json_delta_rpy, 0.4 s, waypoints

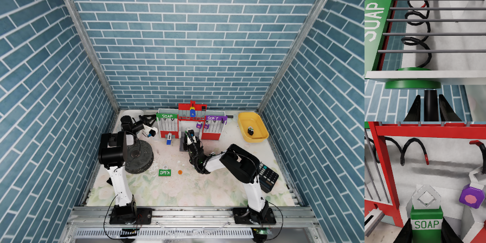R 419 12 117, 98 18 -11, 18 -98 4, 35. L 518 227 164, 61 -79 -2, -3 0 -100, 25. Camera -126 60 893, 64 -1 -77, 0 -100 1

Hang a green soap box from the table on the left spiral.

{"right": {"position": {"x": 10.7, "y": 4.1, "z": 16.3}, "rotation": {"roll": 2.7, "pitch": -2.6, "yaw": -0.1}, "grip": 0.00}, "left": {"position": {"x": 0.0, "y": 0.0, "z": 0.2}, "rotation": {"roll": 0.0, "pitch": -0.1, "yaw": 0.0}}}
